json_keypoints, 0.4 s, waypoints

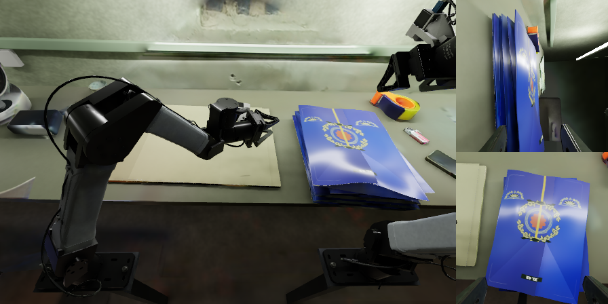R 276 -376 313, 51 -1 -86, 1 -100 1, 92. L 368 -140 123, 37 -91 -15, -4 -18 98, 51. Camera -105 11 536, 66 -2 -75, -2 -100 1
{"right": {"points": [214.9, -375.4, 416.1, 275.2, -320.2, 311.9, 276.0, -432.4, 313.4]}, "left": {"points": [322.6, -30.3, 141.3, 366.1, -146.5, 157.6, 369.0, -133.6, 88.0]}}

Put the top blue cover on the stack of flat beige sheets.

{"left": {"points": [317.2, -124.0, 85.7, 361.0, -235.9, 120.1, 361.5, -235.4, 50.0]}}
